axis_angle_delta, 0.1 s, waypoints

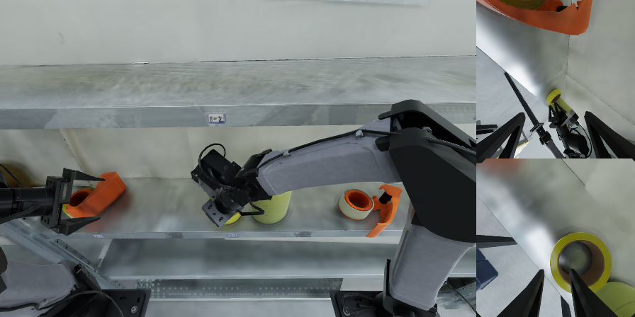R 222 61 57, 32 35 -88, 76 -65 2, 39. L 201 351 142, 53 -53 -66, 74 -9 67, 91. Camera -90 -5 557, 72 2 -69, 1 -100 -1

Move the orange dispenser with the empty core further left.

right position: -0.9 -0.6 2.6; rotation: 0.87 -0.45 0.21 4.8; gripper: 4.0
left position: -1.4 -2.1 0.6; rotation: -0.93 0.36 0.09 8.4; gripper: 9.2
